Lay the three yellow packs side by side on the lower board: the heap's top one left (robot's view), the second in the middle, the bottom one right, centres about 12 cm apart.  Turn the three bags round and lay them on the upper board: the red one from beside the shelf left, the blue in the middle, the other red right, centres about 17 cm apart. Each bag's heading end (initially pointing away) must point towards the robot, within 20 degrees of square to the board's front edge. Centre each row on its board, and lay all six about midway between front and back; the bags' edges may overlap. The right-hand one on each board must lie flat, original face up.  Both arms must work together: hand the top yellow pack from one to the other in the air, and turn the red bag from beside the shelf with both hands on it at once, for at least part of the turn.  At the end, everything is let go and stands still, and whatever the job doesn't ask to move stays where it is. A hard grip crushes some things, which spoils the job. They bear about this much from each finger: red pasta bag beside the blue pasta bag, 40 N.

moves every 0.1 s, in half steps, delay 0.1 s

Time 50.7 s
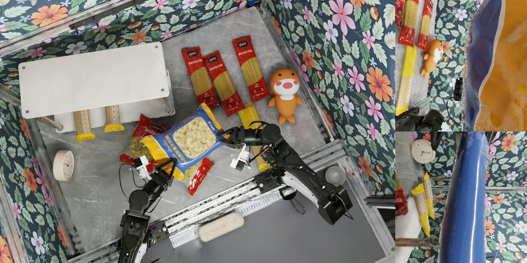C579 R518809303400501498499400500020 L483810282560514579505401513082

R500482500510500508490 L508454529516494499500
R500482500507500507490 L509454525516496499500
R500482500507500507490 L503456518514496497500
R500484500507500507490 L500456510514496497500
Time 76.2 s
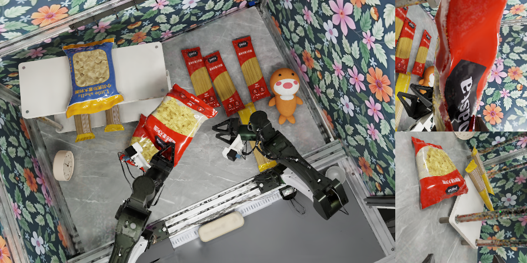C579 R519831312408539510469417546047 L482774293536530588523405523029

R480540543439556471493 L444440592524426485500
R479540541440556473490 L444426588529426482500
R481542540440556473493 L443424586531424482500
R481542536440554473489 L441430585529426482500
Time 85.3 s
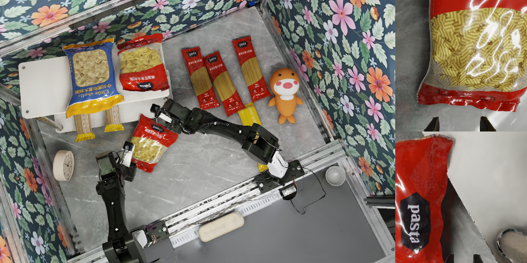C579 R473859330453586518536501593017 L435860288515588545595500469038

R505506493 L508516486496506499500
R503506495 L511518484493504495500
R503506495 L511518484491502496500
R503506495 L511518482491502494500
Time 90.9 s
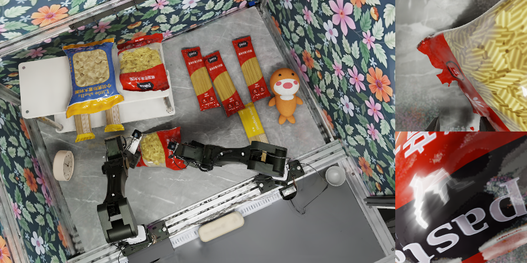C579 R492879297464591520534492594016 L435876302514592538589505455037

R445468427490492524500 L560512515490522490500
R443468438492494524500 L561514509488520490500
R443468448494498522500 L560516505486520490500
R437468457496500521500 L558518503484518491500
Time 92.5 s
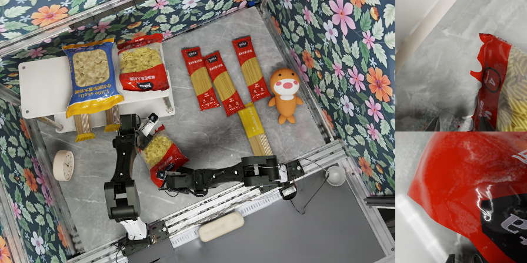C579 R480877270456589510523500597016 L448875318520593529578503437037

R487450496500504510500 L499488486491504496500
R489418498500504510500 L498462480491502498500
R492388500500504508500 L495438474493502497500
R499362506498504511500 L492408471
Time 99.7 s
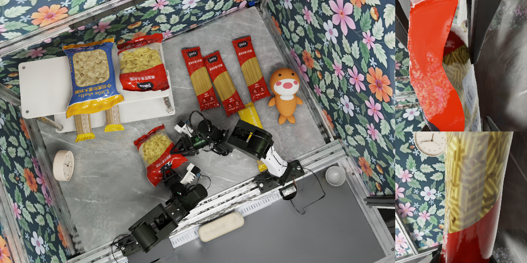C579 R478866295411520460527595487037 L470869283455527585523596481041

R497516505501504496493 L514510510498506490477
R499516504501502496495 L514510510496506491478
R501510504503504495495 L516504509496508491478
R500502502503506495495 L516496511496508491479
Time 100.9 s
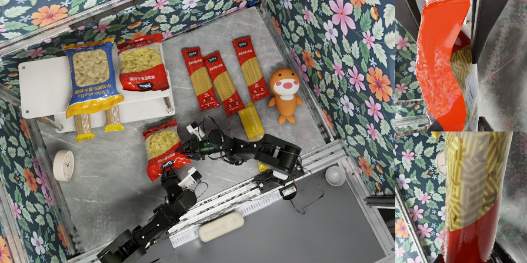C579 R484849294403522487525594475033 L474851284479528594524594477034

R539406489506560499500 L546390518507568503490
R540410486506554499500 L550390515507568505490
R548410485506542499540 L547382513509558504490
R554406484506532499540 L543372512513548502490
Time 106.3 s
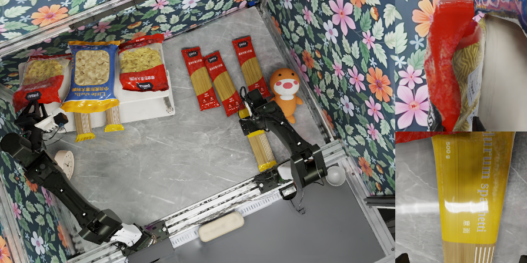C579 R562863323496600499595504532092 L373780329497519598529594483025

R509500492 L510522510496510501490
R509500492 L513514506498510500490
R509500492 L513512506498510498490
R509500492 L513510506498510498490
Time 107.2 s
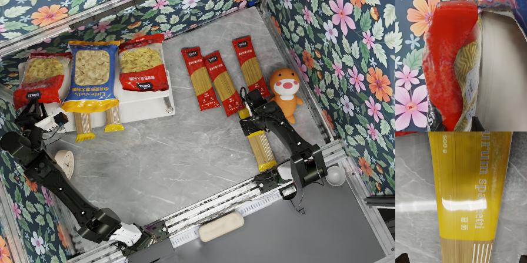C579 R563863322498600498595503533092 L373782330497520598527594482023

L515510503499508496490
L515510501499508496490
L515510501499506496490
L513510502499506496490
L514500499502506498490
L512488498504506501490
L513460493511504506490
L512430490519502513490
L513406483526498517490
L514382477530494521490
L517374470535488522490
L519368464537482521490
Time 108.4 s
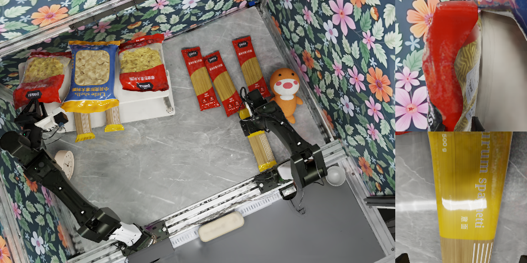C579 R563863322498600497595503533092 L373782330498520598527595482023

L522364457539474521490
L522360453539470521490
L517366452538470519490
L513372453536470519490
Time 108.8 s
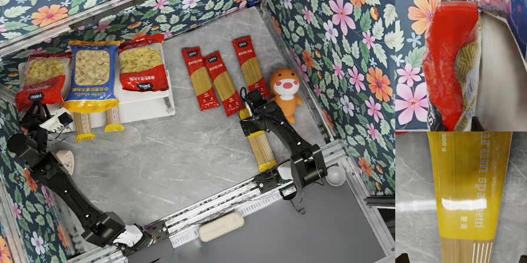C579 R563863322498600497595503532092 L375782328491519598527595484023

L507398460531474514490
L499420465527476511490
L491448473520480508490
L486474480513482504490
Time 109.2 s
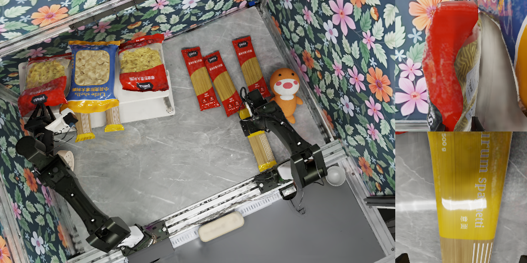C579 R563863322498600497595503532092 L378782326484519597528595486023

L484484483509484502490
L483496485504484499490
L483494485504484499490
L483490485504486499490
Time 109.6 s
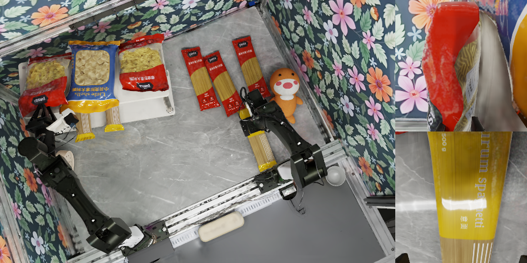C579 R563863322498600497595503532092 L378783326483518597529595487023

L485488485504486499504
L487488486504486501500
L487488486504486501500
L487486486504488501490
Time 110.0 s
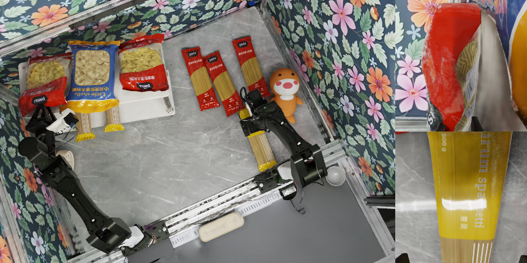C579 R563863322498600497595503532092 L377784326482518597529595487022

L489482486506490501490
L491480485506490501504
L491480485506490501500
L491480485506490501500
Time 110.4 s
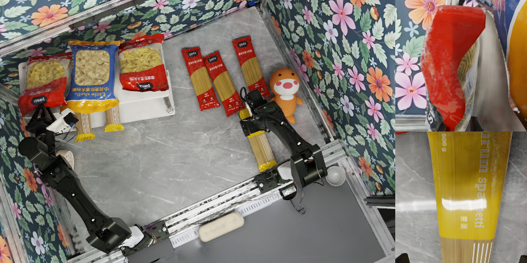C579 R563863322498600497595503532092 L377784326481519596530595487021

L491480485506490501500
L491480485506490501500
L491480485506490501500
L493480487506490501500
L494478489506492501500
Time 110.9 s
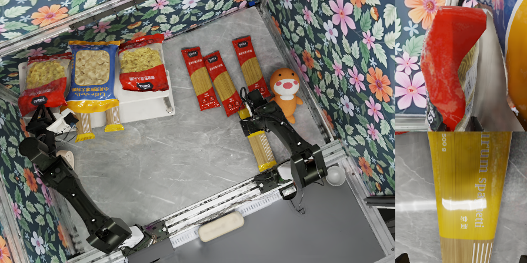C579 R563863322498600497595503532092 L377785326480519596530595487021

L494478491506494501500
L495476493506496501500
L495476493506496501500
L497476493506496501500
L497476494506496501500
L497476494506496501500
L497476493506496501500
L495476493506496501500
L497476493506496501500
L497476494506496501500
R502506500 L497464493509494502500
R502514500 L494454491511494504500
R502532502 L492432489518490507500
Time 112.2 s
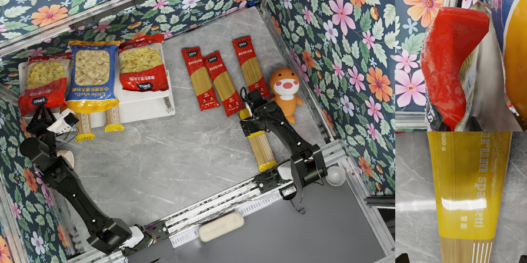C579 R563863322498600497595503532092 L377785325479519596530595487021

R501546506502502500500 L490410488522488510500
R500560510 L489392486527486513500
R498570513 L489376484529486515500
R495570515 L493378485530488517500
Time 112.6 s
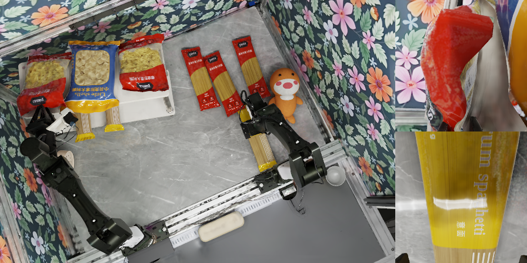C579 R564870320499600496595502532092 L376785325476520595531594488020

R493564518505502503500 L497380486530492517500
R492548520507502503500 L500386490530494517514
R491536518507502503500 L500390490528496517511
R491522516 L502398491525496515522
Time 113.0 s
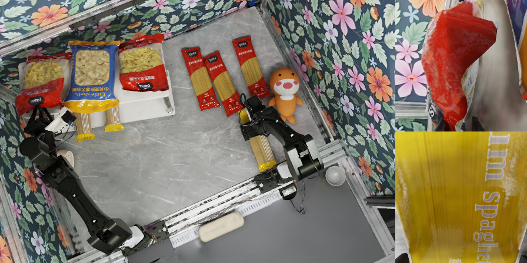C579 R565879320499600496595502532092 L374784325472520594532594489027

R492514512 L505406493525498514515
R495512507500502502460 L505414493523500512525
R495512507500500502460 L505420495520500510517
R494512503498500500478 L505424495520500508527
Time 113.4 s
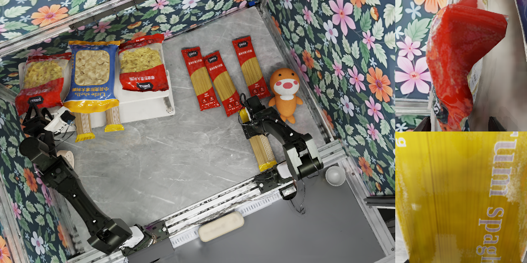C579 R565879321499600498595502532073 L373784324470520593531594490057

R494512503498500502481 L506430497518500507519
R490510500498506500481 L508426488518502507510
R483508497496510501481 L511432482518502507500
R471502489490524502490 L519432460518502507500
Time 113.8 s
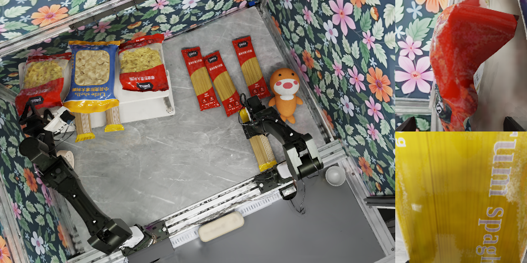C579 R565879321499600498595501532072 L373783324470520593531594490079

R460494483486538501490 L529432441518502507500
R446488472480552502490 L544436422515504503500
R436480463478562502490 L555440416513506502500
R431476450477568506490 L579456424509508492500
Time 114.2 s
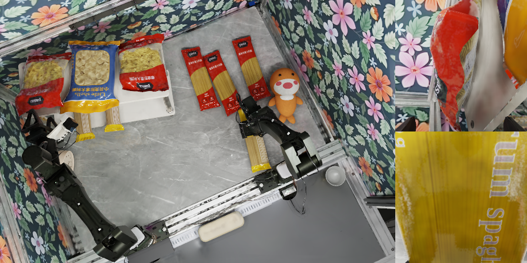C579 R560879320500600496599501517072 L377783316469521593533594489080

R430476444477570506490 L599474432505510485500
R427474439481570508490 L618496445499510474500
R424472433483568507490 L627510451495510464500
R414458435487562509490 L633520458494508458505
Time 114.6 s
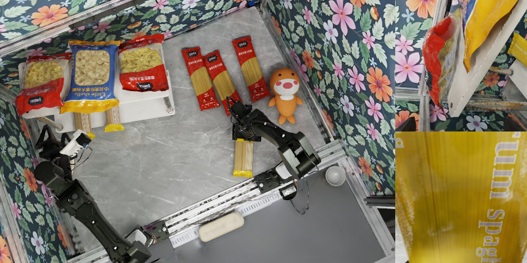C579 R551877313498600491599501489072 L391785304474529592541590484080

R406446443491556508490 L625528454492504457505
R395424461497546507490 L621532452489500455500
R383406476503540506490 L617532453489498453500
R379396485505534503490 L618532455489498453500
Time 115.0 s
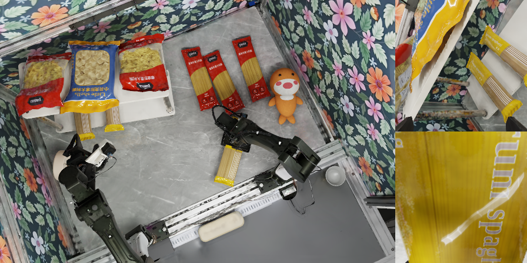C579 R538871305495599490595502469072 L414793297487543589557577471084

R387400483504530497490 L613536454489496453500
R397408483502528491490 L614536456487494454505
R405410482504526489490 L612534456487492452505
R413412482504524489490 L610532458489492451500
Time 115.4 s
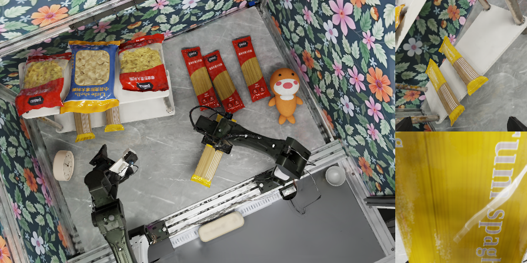C579 R519856303494600495592504460072 L436803288501556583570559460087

R417414483506522491490 L607534461489490451500
R438430483504520491490 L607532463488488449500
R455444486504516491490 L608528467488486449500
R481466487500512492490 L608526471488484447505
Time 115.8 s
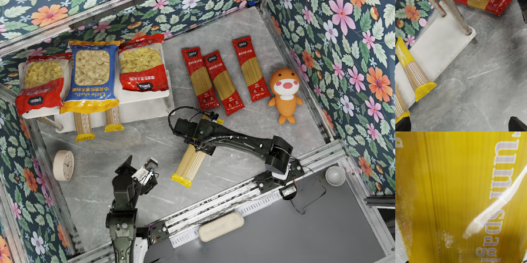C579 R504844302495600499588504453072 L457814279516565574578538450088

R496478491501510494490 L609526473488484447505
R500486492502506498490 L604522478490482447500
R495486493 L601516483492480447500
R489486494 L583498498499480451500
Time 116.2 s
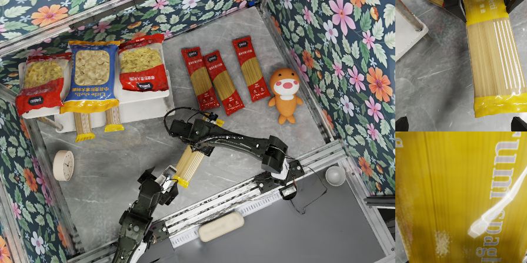C579 R504843301500600499587500450072 L475825270529572562581515444093

R487486494 L571482511503480455500
R487486494 L545464524511480463500
R486486492 L530456529515482471500
R487486494 L520454531516486477500
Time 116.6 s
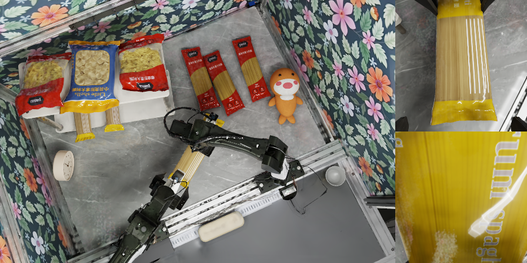C579 R504843301500600500586500450072 L484830266535573559585502447093

R487488498 L518456529514490479500
R492492500 L515458528515492481500
R492492500 L517458527515494481500
R492492500 L517460525515496483500
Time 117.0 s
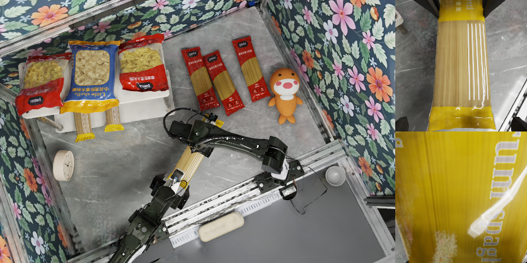C579 R504842300500600500586500450072 L484829267535572560586501450093

R492492500 L517460525515496483500
R492492500 L517460525515496483500
R492492500 L519458525515496483500
R492492500 L519458525515496483500
R492494500 L517458525515496483500
R494498501 L517458525515496483500
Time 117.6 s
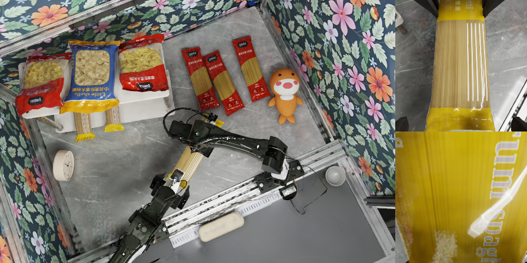C579 R503841300499600500586501449072 L484829267535572560586500450093

L517458525515496483500
L519458525515496483500
L517458525515496483500
L517458525515496483500
L517458525515496483500
L519458525515496483500
L519458525515496483500
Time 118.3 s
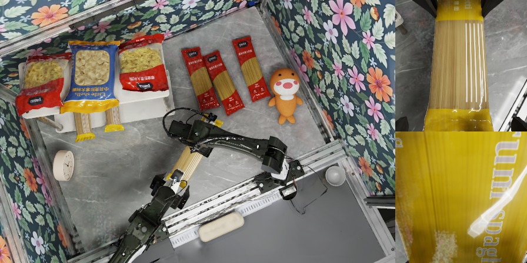C579 R503841300499600500586501449072 L484829267535571561586500450093

L516462521513496485500
L514464520511496486500
L514464520512496488500
L512464520512498488500
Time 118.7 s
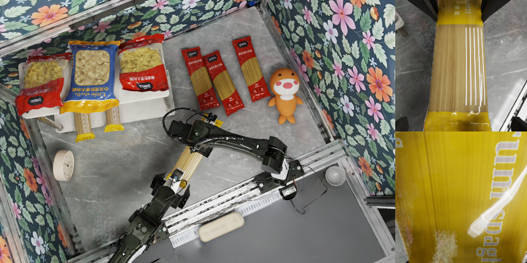C579 R503841300499600500586501449072 L485829267535571561587499450093

L514464520512498488500
L518470531514498487500
L526474540514498487500
L536488562516498487500
L544502579516500487500
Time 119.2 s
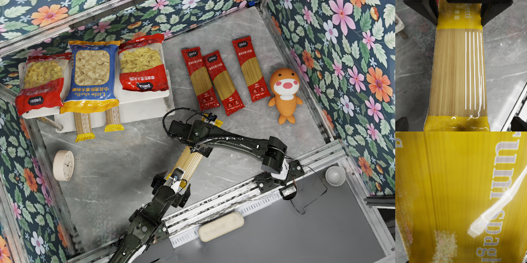C579 R503841300499600500586501449072 L486828269536569562587499450093

L536498570518500486500
L541496574519500484500
L544488571523502483500
L544488569521502484500
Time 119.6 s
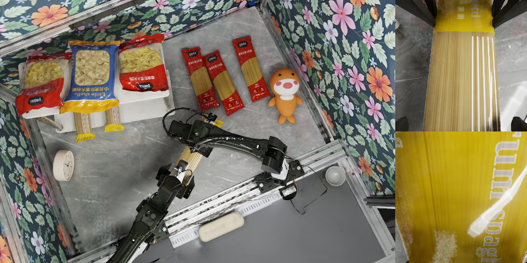C579 R503841300499600500586501449072 L489836277534571562588500452093

L540492562520502486500
L536484558519502484500
L532478551518502486500
L526472540518502486500
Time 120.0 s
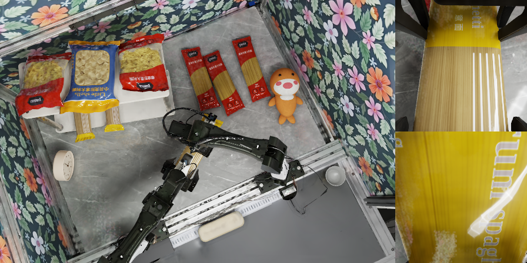C579 R503841300499600500586501449072 L493841283535570563588500452093

L520468531516502487500
L517464525516502487500
L517468523514502489500
L514470522512502490460
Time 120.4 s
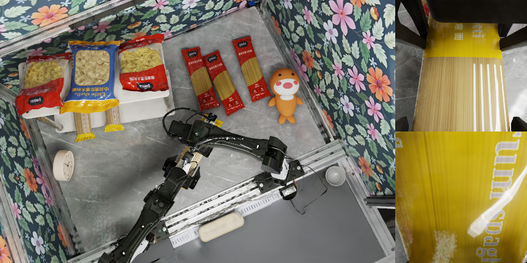C579 R503841300499600500586501449072 L494841284535568564588499452093

L514472520512502490460
L514472520512502490478
L514472520512502490480
L514472520512502490480
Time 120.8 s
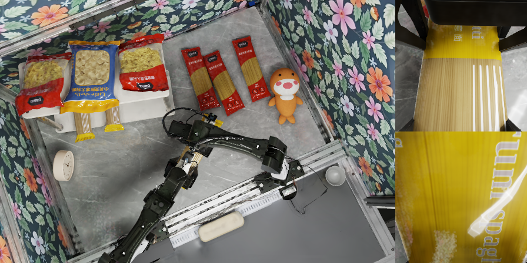C579 R503841301499600500586501449072 L494841285536568564588499452073

L514472520512502490480
L514462520512502490490
L514452520512502490490
L514438520512502490490
L514424520512502490490
L514426520512502490490
L514430522514502489490
R505504503 L517434525516502487490
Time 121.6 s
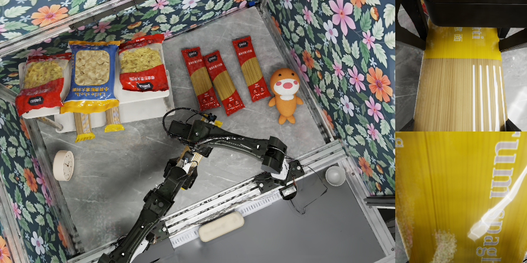C579 R502840300497600499586502449072 L493840284535570562588500452073

R507504505 L517434527518502486490
R507504505 L519434527518502486490
R507504505 L519434527518502486490
R507504505 L519434527518502486490
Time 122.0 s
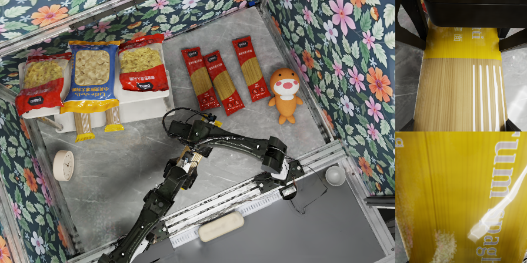C579 R502840300497600498586502449072 L493840284534571562588500452073

R507504505 L519434527520502486490
R507504505 L519434527520502486490
R507504505 L519434527520502486490
R507504507 L519434527520502486490
R507504505 L519434527520502486490
R507504505 L519434527520502486490
R507504505 L519436527520502486490
R507504507 L519436527520502486490
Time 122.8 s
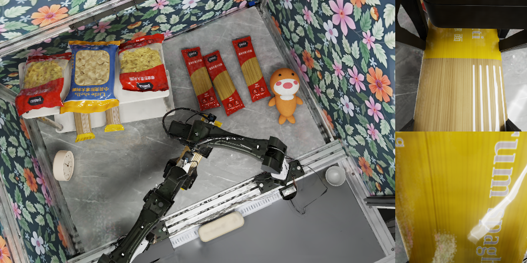C579 R502840299497600498586502449072 L493840283534571561588500452073

R507504507 L520438529519502484490
R508504509 L522440528519502484490
R508504509 L522440528519502484490
R508504509 L522440528521500484490
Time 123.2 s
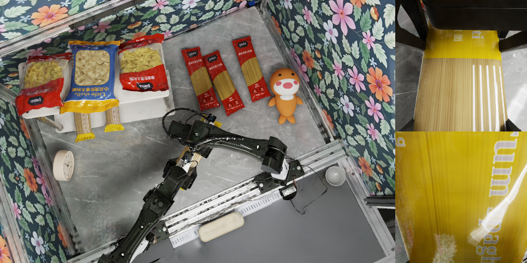C579 R501840299497600498586502449072 L493840283534572561587500452073

R507504507 L522440528521500484490
R507504507 L522440528521500484490
R507504507 L522440528521500484490
R508504509 L522440528521500484490
R508504509 L522440528521500484490
R507504507 L522440528519500484490
R507504507503500495524 L517452525516500487490
R507506507503500495524 L512464520513500491490
R507500505502500498518 L507484515509500496490
R503492493496500501500 L497510507502498502490
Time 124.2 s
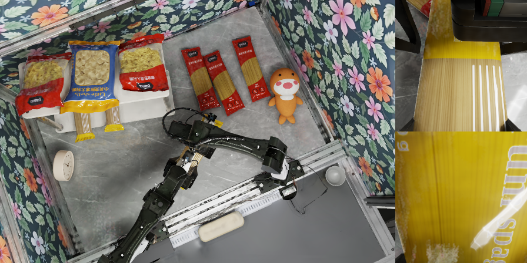C579 R502840301497600502586503449094 L494837284535570562587500451073

R501474485493498507500 L482518501501494504490
R498454480492498514500 L471520499501490504490
R510438488495492517500 L438524494501478504490
R526430495498486519500 L408526487501468504490
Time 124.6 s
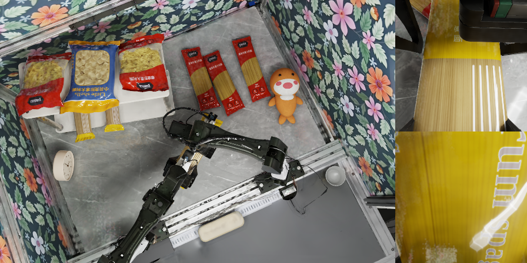C579 R502838301496600503586505449094 L493837285535570562588499452073

R557442511504472509500 L372532478501456506490
R591460527507464497500 L345542477500444508490
R619484548515454483500 L339550490498438511490
R623500560520448478500 L356550501496440509490
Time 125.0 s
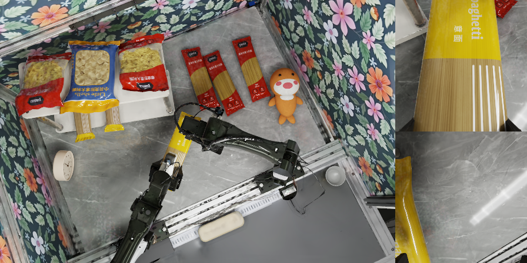C579 R511828304490599508591512459094 L476836283523567570595500469073

R618506561524444477500 L385546536497446507490
R609504560524442479500 L405544565501446506490
R585502549521448484500 L425542600505452505490
R561502543516456489500 L439528626511454504490
